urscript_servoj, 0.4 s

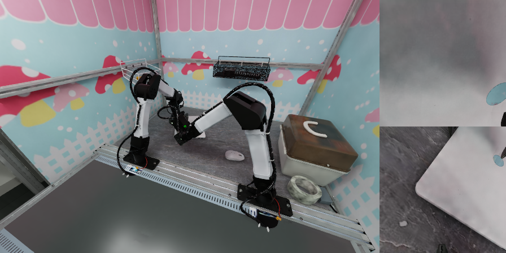R joints 76 113 67 -1 31 2, 206 146 62, 64 44 -63, 74 -58 34, 0. L joints -4 113 79 -49 17 -28, 383 232 29, 8 -29 -95, 39 -87 30, 100. Camera -395 -131 554, 79 30 -54, 36 -93 0
servoj([1.3209, 1.9707, 1.1762, -0.0188, 0.5368, 0.0361]) # right
rq_move(255) # right
servoj([-0.0629, 1.9765, 1.3802, -0.8587, 0.2925, -0.4918]) # left
rq_move(0) # left

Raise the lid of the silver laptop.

servoj([-0.0579, 1.9133, 1.4842, -0.9331, 0.3896, -0.4875]) # left
